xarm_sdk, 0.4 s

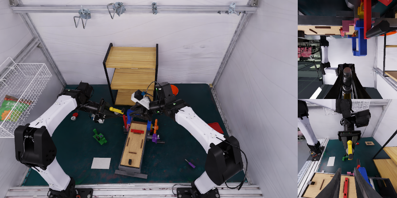R 300 7 278, 6 93 -36, 100 -7 -2, 31. L 317 97 236, -6 -91 -41, 100 -8 4, 20. Camera -139 -67 873, 66 0 -75, -1 -100 0
right.set_servo_cartesian([300.5, 6.6, 277.7, -177.4, -68.9, 83.8])
right.set_gripper_position(288)
left.set_servo_cartesian([317.1, 97.0, 236.1, 174.5, 65.9, 80.2])
left.set_gripper_position(181)

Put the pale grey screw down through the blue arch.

right.set_servo_cartesian([306.6, 18.6, 279.0, -184.0, -69.6, 88.7])
right.set_gripper_position(287)
left.set_servo_cartesian([316.5, 95.0, 242.2, 172.7, 67.2, 78.2])
left.set_gripper_position(0)
